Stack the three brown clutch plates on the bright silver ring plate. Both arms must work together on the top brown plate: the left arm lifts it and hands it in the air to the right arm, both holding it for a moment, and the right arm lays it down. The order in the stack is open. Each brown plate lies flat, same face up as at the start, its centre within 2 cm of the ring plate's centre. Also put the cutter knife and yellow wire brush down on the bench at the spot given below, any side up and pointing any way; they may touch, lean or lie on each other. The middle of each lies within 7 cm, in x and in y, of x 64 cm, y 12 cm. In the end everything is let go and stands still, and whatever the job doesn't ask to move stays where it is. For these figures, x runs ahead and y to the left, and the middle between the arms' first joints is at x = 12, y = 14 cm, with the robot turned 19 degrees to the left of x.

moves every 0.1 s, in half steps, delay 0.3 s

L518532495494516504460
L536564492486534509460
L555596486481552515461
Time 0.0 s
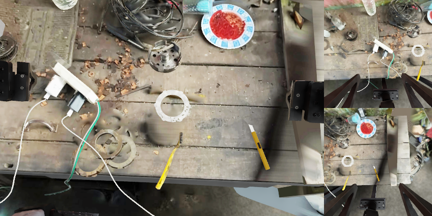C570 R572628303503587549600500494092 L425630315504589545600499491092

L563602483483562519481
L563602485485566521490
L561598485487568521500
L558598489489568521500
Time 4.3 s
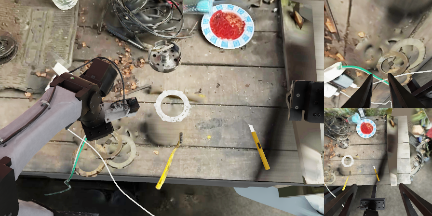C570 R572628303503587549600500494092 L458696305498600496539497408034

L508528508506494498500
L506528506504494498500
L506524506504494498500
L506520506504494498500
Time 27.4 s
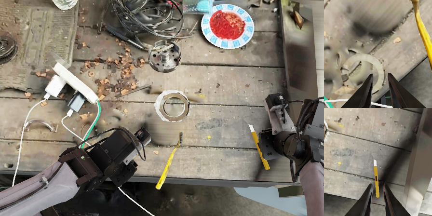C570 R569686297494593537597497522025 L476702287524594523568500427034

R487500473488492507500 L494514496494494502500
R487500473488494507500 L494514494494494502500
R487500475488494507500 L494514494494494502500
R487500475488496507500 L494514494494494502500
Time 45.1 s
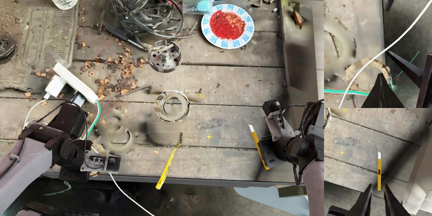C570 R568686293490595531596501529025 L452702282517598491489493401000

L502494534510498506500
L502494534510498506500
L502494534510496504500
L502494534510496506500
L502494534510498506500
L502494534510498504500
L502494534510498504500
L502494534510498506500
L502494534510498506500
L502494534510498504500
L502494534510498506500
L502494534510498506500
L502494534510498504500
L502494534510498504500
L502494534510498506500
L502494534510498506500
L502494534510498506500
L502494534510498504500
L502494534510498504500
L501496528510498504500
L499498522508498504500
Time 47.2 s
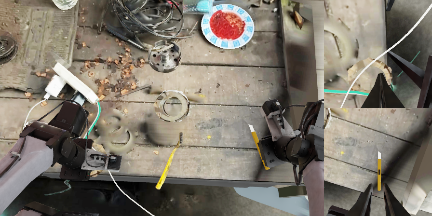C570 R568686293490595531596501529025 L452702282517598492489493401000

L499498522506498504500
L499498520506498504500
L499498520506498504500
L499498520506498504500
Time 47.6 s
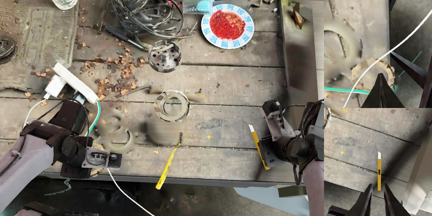C570 R568686293490595531596501529025 L452701283517598493489494401000

L499498520506498504500
L499484514510496504521
L498470506512494503521
L498472490512494501515
L495476480510492502500
L491488468504492502500
L486502467496494504500
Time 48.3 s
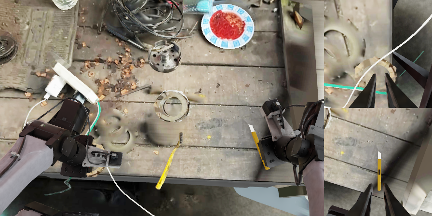C570 R568686293490595531596501529025 L453699285517599499491500400021

L484512461492496504500
L484514461492496504500
L484514459496496504500
L486512461496496504500
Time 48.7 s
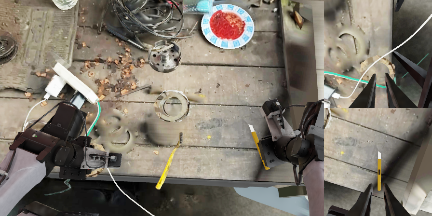C570 R568686293490595531596501529025 L453696284518598504493505400021

L486512463496496504500
L487512469494496504500
L487512475494498504500
L489512478494498504500
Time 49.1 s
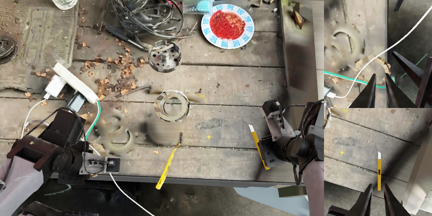C570 R568686293490595531596501529025 L452696282518598505494506400021

L489512478494498504500
L489512478494498504500
L489512478494498504500
L489512478494500504500
L491512478494500504500
L491512478494500504500
L489512478494500504500
L489512478494498504500
L489512478494498504500
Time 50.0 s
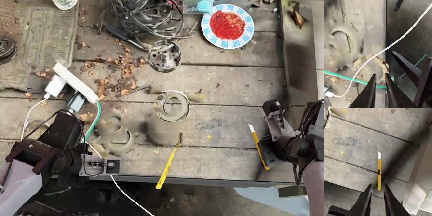C570 R568686293490595531596501529025 L452697281517598505495506400021

L489512478494498504500
L489512478494498504500
L489512478494498504500
L491508482
L493504488
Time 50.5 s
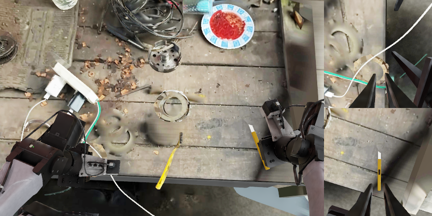C570 R568686293490595531596501529025 L452697280517598504495505400021

L493504488
L493504488
L493504488
L493504488
L495504488
L496504492
L498502496
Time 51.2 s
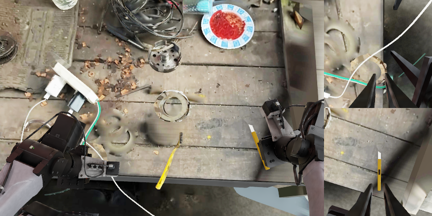C570 R568686293490595531596501529025 L451697279516599504495504400021

hold
hold
L500510500500500500511
L498516500500500500511
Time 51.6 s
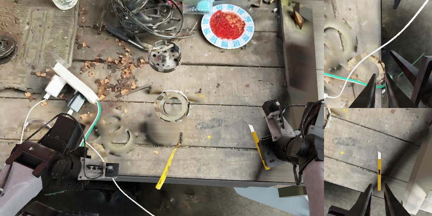C570 R568686293490595531596501529025 L451698278516599503496504400021

L500520502500500500506
L502512510
L505512516
L505516518506500498500
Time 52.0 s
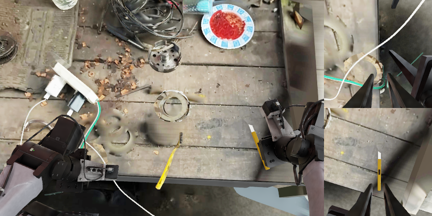C570 R568686293490595531596501529025 L450700276515599501496501400031

L505520516
L505514516
L505508518
L505504518
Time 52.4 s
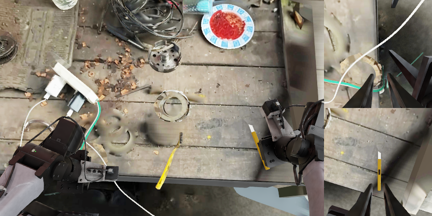C570 R568686293490595531596501529025 L450702276515599501495501400031

L505504514
L505504512
L503504512
L505502512
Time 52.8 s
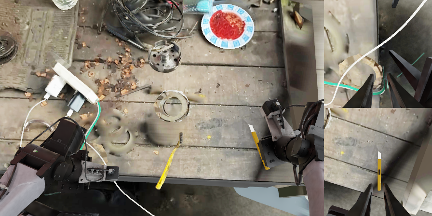C570 R568686293490595531596501529025 L450702277515599501495502400031

L505502512
L505502514
L505502514
L505502512
L505502512
L505502514
L505502512
L505502514
L505502512
L505502512
L505502512
L505502514
L505502514
L503502512
L502502510
L502502510
L502502510
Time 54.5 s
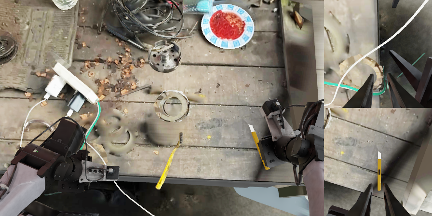C570 R568686293490595531596501529025 L450702277515599502495502400031

L502502510
L502504508502500498469
L502506504502500498469
L500506498500502500488
L500506494498502500490
L500506494498500500490
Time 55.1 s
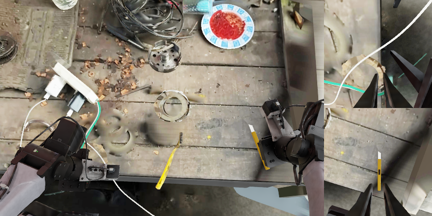C570 R568686293490595531596501529025 L451702278516599504495504400011

L498506494498500500490
L498506494
L498506494
L498506494
L498506494
L500498500
L500492504
L505492516
L507492526
L510488534
L510488538
L510490538
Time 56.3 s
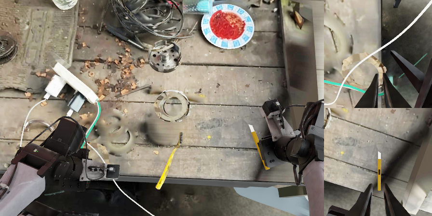C570 R568686293490595531596501529025 L451702279515599502495503400011

L510492542506502496490
L510494548510502496490
L512492554512502495490
L512494546512504495490
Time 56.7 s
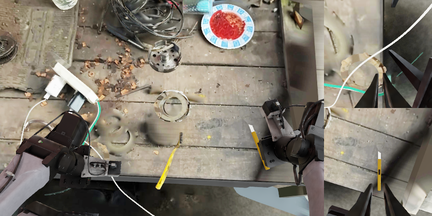C570 R568686293490595531596501529025 L451702279514599498495498400011

L510496540512504495490
L510496536512504495490
L510496536512504495490
L510496536512504495490
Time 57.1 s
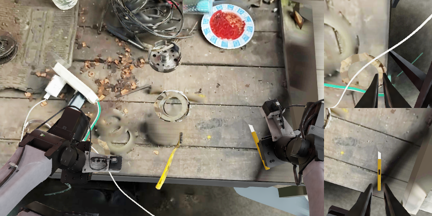C570 R568686293490595531596501529025 L451702282514599497496498400011

L510496536512504495490
L510496536512504495490
L510496534512504495490
L510496534512504495490
L512488534512504495490
L516482533512504495490
L516482533512504495490
L516482533512502495490
L511482530510502498490
L511482526508502498490
L511484526508502498490
L511482526508502498490
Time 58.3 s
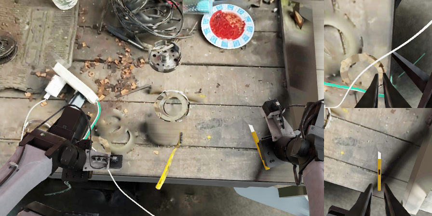C570 R568686293490595531596501529025 L452702283515599499496500400011

L511482526508502498490
L511482526508502498490
L511482526508502498490
L511482526508502498490
L509486520506502498490
L507492512
L502498504
L502498502
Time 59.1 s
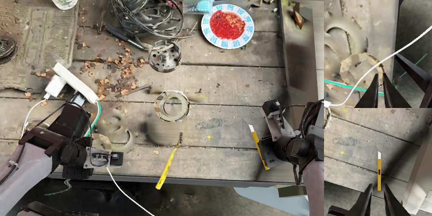C570 R568686293490595531596501529025 L453701285515599502496502400011

L502498504
L502498502
L502498504
L502498504
L502498504
L502498502
L502496504
L502496504
L502496502
L502498502
hold
L502500500502502498514
L500502500502502498510
L500490500502502500508
L500478496
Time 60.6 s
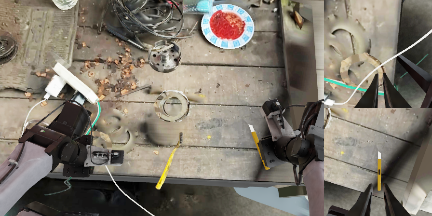C570 R568686293490595531596501529025 L453700286515599502496503400012

L500450498
L500424498
L507436524494530502500
L514460543488560505500
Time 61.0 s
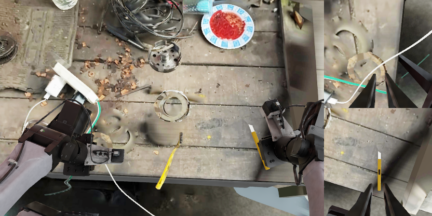C570 R568686293490595531596501529025 L453699287516599504496504400021

L518496555482582507500
L521514559480592507500
L511520532486568501500
L502522510490544498500
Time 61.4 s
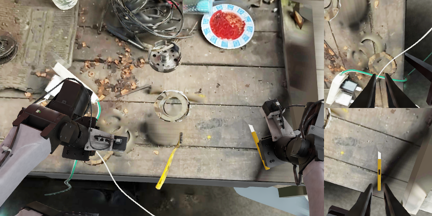C570 R568686293490595531596501529025 L458689299515599502476505403021

L493518482490524498500
L493514482490512498500
L493510482490508498500
L493510482490504498500
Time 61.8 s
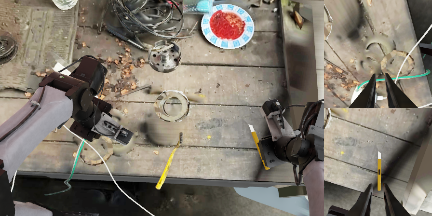C570 R568686293490595531596501529025 L461692306512599495451502413021

L493508482492502496500
L493508482492502496500
L493508484492502496500
L495508482492502498500
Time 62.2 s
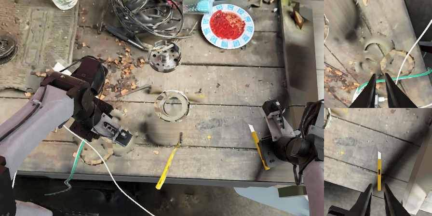C570 R568686293490595531596501529025 L461692305512599495449502414021

L495506482492502498500
L495508482492502496500
L495508482492500496500
L495506482492500498500
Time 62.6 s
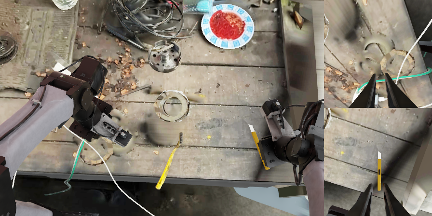C570 R568686293490595531596501529025 L460692306512599495448502414021

L495508482490500498500
L495508482490500498500
L495506482490500498500
L495506482492500496500
L495506482492500498500
L495508482490500498500
L495506482492500498500
L495506482492500498500
L495506482490500498500
L495506482490500496500
L495506482492500498500
L495506482492500498500
L495506482492500498500
L495524486492500498514
L493542488490500498514
L495552488490500498508
L493554484490502498500
L495546484494502496500
L495540484494502496500
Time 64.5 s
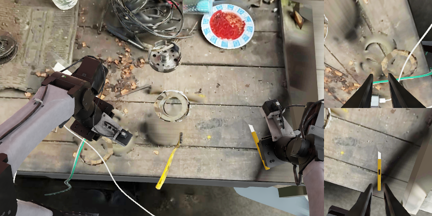C570 R568686293490595531596501529025 L460696306511599494448501414034

L495536484494500496500
L495534484494500496500
L495526482494500496500
L495520482492500496500
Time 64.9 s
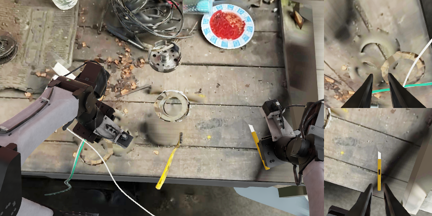C570 R568686293490595531596501529025 L460700306512599494448501415034

L495518480492500496500
L495518480492500496500
L495518480492500498500
L495518480492500498500
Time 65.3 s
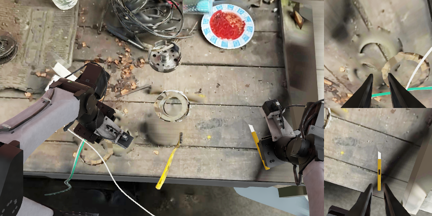C570 R568686293490595531596501529025 L460701306512599495448501414034

L495518480492500498500
L495518480492500498500
L495518480492500498500
L495518480492500498466
L495518480492500498466
L497518486494500496486
L498514490
L500512490
L500512490
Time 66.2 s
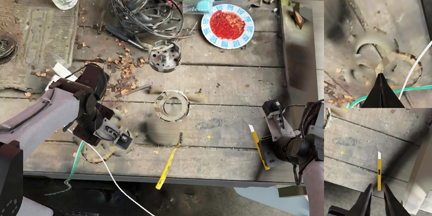C570 R568686293490595531596501529025 L460702305511599492448499414000

L500512490
L500512490
L500514490
L500512490
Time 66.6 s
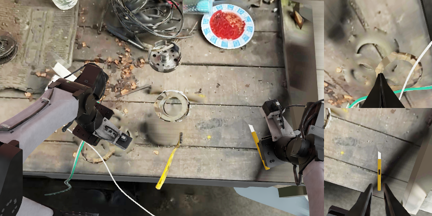C570 R568686293490595531596501529025 L460702305512599492449500414000

L500512490
L500514490
L500512490
L500512490
L502504492496502498535
L506496494496502498535
L504490490494502500523
L499486482490502504500
L497492482490502504500
L497498484490500502500
L499498488492500502500
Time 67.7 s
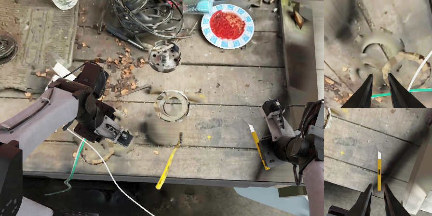C570 R568686293490595531596501529025 L461701307514599495449503414034

L499504488494500502500
L499510488494500502500
L499512488494500502500
L499512488494500502500
L499510488494500502500
L499510488494500502500
L499510488494500502500
L499510488494500502500
L499510488494500502500
L499510488494500502500
L499510488494500502500
L497498488494500502500
L493484486494500502500
L491486478494500502500
L489488472494500502500
L489488470494502502500
L489496470494502502500
L491502472494502502500
L493504478
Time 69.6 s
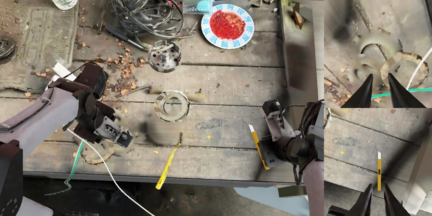C570 R568686293490595531596501529025 L461701306514599494449502414034

L493508480
L493510482
L493508480
L493508480
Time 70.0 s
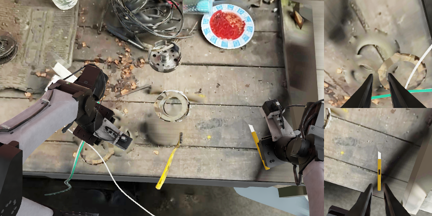C570 R568686293490595531596501529025 L460702305514599493449501414034

L493508480
L493508480494502502500
L493508480494502502500
L493510480494502502500
L493508480494502502500
L493508482494502502500
L495510482494502502466
L495512486494502502466
L498512490496502502486
L496512494498502502490
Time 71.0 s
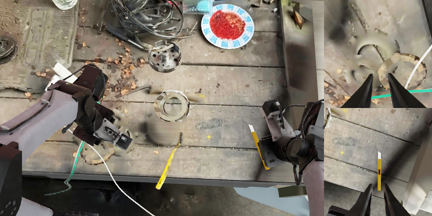C570 R568686293490595531596501529025 L460702304513599492449500414015

L496512494498502502490
L496512494498502502490
L496512494
L498512494
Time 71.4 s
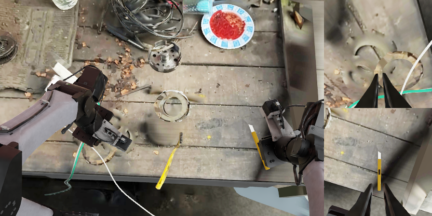C570 R568686293490595531596501529025 L460702304514599492449500414011

L496512494
L496512494
L498502498
L502494500
L519488511
L535482524
L560480543
L576480551
L576456547496490502490
L570432539494484502490
L568410535492474504490
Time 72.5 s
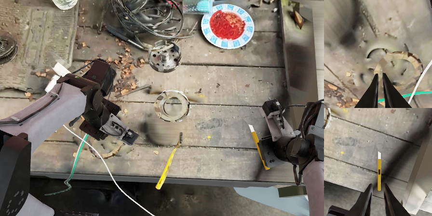C570 R568686293490595531596501529025 L468701311514599493446502416011

L572402533490468504490
L584434534486466507490
L592466538484464507490
L598492542482464509490
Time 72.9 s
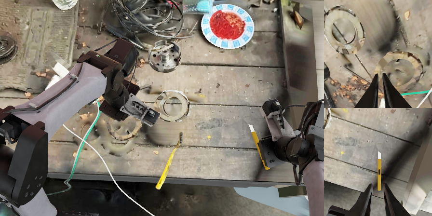C570 R568686293490595531596501529025 L481690323517599498452507413011

L600502546484464509490
L584516538488464507490
L565532527490462506490
L530540505490470508490
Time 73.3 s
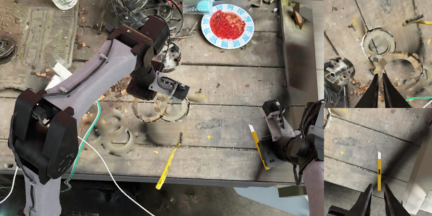C570 R568686293490595531596501529025 L499688334517598497464504407011

L510540498492478508490
L502528496496486506490
L502522498500490504490
L500526498500494504490
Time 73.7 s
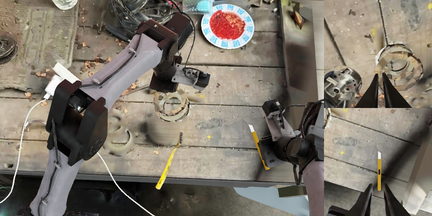C570 R568686293490595531596501529025 L507695338516599495477499403011

L500524496500496504490
L502516498
L502510498
L502508498
